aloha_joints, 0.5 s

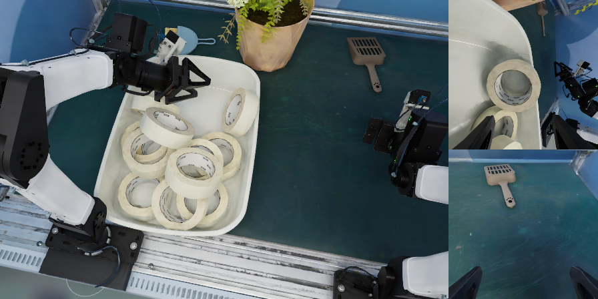R joints 2 87 25 29 9 2, 375 -321 78, 83 -13 -53, -12 -99 5, 93. L joints -5 91 54 -18 51 -28, 346 146 148, 30 -80 -51, -7 -56 83, 63. Camera -117 -1 746, 47 9 -88, 19 -98 0
[-0.084, 1.582, 0.935, -0.313, 0.885, -0.485, 0.67, 0.027, 1.512, 0.434, 0.504, 0.152, 0.029, 0.99]

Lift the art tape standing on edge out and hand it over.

[-0.124, 1.619, 0.932, -0.231, 0.937, -0.571, 0.66, 0.027, 1.512, 0.434, 0.504, 0.152, 0.029, 0.99]
